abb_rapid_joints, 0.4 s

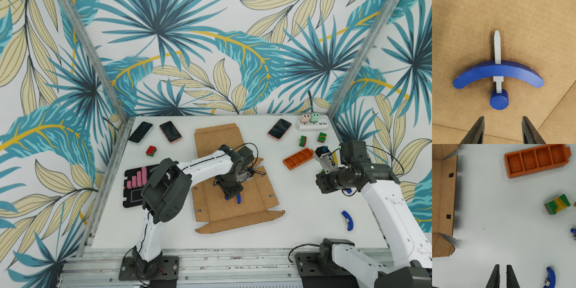R joints -5 58 54 -61 -8 -19, 233 -303 173, 41 10 -91, 26 -97 1, 6. L joints -48 116 88 -61 0 12, 257 19 56, -1 -1 -100, -86 -51 1, 38. Camera -128 65 859, 62 0 -78, -2 -100 -2
T_ROB_R: MoveAbsJ [-5.0,57.6,54.4,-61.4,-7.7,-18.6], vmax, fine, tool0;
T_ROB_R: g_MoveTo 6.1;
T_ROB_L: MoveAbsJ [-48.2,116.1,88.3,-61.2,0.0,11.6], vmax, fine, tool0;
T_ROB_L: g_MoveTo 38.2;

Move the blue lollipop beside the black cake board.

T_ROB_R: MoveAbsJ [-5.0,57.9,54.4,-61.4,-8.0,-18.3], vmax, fine, tool0;
T_ROB_R: g_MoveTo 6.0;
T_ROB_L: MoveAbsJ [-48.3,116.3,88.6,-61.4,-1.1,11.3], vmax, fine, tool0;
T_ROB_L: g_MoveTo 37.7;
